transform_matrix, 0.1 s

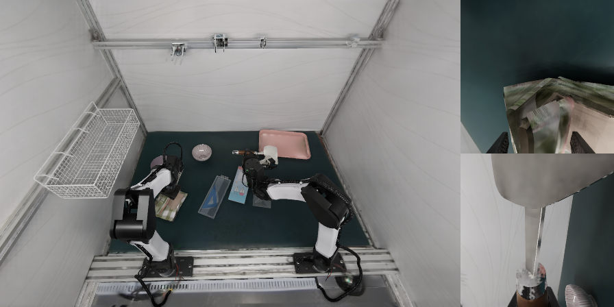R 443 -37 180, 99 5 -15, -15 0 -99, 18. L 301 356 54, 14 35 -93, -33 -87 -37, 52. Camera -136 63 877, 64 -2 -77, -2 -100 0
right matrix: 0.052 -0.147 0.988 0.443 -0.999 -0.003 0.052 -0.037 -0.005 -0.989 -0.147 0.180; gripper: 0.018
left matrix: 0.936 -0.325 0.135 0.301 -0.352 -0.869 0.347 0.356 0.005 -0.373 -0.928 0.054; gripper: 0.052

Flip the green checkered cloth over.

right gripper: 0.009
left matrix: 0.936 -0.333 0.118 0.302 -0.353 -0.881 0.314 0.371 0.000 -0.335 -0.942 0.062; gripper: 0.054
